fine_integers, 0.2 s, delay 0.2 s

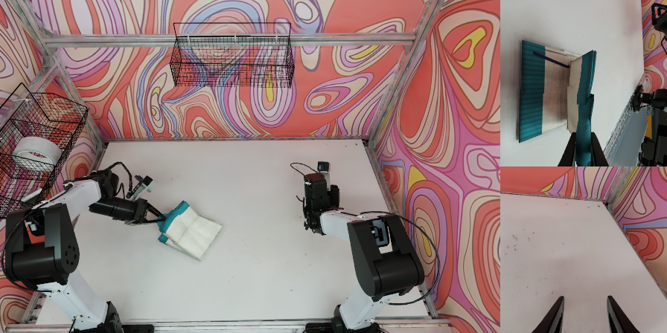R 426 -319 105, 77 -44 -47, -33 -90 30, 39. L 310 220 111, 6 -79 -61, -27 -60 75, 12. Camera -123 -55 887, 63 0 -77, -1 -100 0
42572,-31933,10474,23651,-2034,12966,3949,31031,22014,11069,22163,-2689,2185,1174

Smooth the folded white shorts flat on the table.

42583,-31932,10486,23651,-2038,12972,4040,30455,22364,7999,21674,-2299,1472,0
